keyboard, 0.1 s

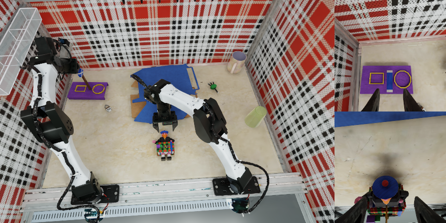R -8 802 379, 6 95 -32, 100 -4 8, 69. L -452 641 641, 1 73 68, 100 1 -2, 35. Camera 874, 0 86 52, 100 0 0

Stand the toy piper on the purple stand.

R> f4 s1 L> f6 w1 k1
